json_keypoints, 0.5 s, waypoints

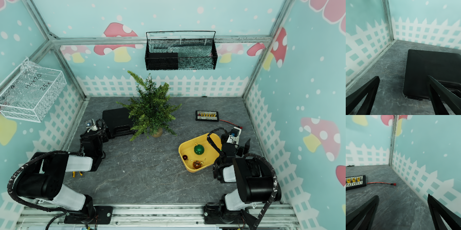R 324 -405 136, 78 -62 -8, -59 -77 24, 91. L 389 343 111, 91 33 -27, 34 -94 0, 91. Camera -124 -66 873, 63 0 -78, 0 -100 0
{"right": {"points": [230.8, -330.5, 145.2, 356.9, -363.0, 122.4, 291.3, -448.0, 149.2]}, "left": {"points": [280.2, 304.1, 143.6, 407.7, 291.4, 111.5, 370.0, 395.4, 111.2]}}

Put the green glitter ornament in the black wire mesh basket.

{"right": {"points": [212.0, -288.6, 158.8, 335.4, -311.6, 117.4, 276.9, -402.4, 141.2]}}
